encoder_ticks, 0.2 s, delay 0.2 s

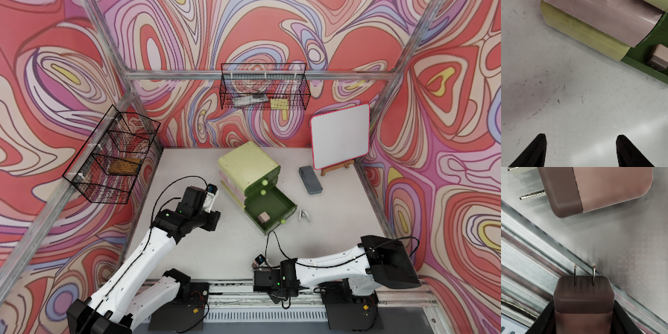R joints 88 92 48 -43 5 49, 17 -43 14, 8 6 -99, 64 -77 0, 41. L joints -24 55 50 -50 -1 0, 232 199 170, 52 -22 -83, -40 -92 -1, 61. Camera -129 53 883, 64 0 -77, -1 -100 0
3052,3091,2595,1555,2110,2605,41,1776,2674,2613,1474,2042,2043,61

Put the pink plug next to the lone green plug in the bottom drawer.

2988,3021,2635,1429,2104,2441,29,1776,2674,2613,1474,2042,2043,62
